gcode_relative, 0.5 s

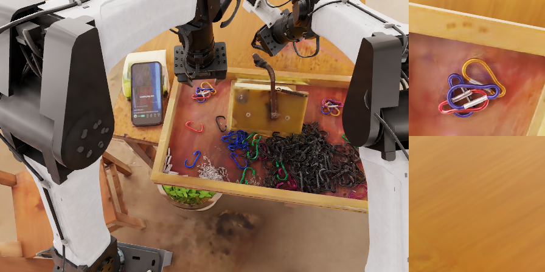R 574 -10 14, 35 53 -77, 82 -57 -2, 22. L 400 103 67, 7 2 -100, 18 -98 -1, 52. Camera 62 7 558, 38 14 -91, 16 -98 -8

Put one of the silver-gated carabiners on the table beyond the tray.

T1 G91 G1 X-0.3 Y0.4 Z-0.1 A0.0 B0.0 C0.0 S20.7
T2 G91 G1 X0.0 Y0.0 Z0.0 A0.0 B0.0 C0.0 S51.7
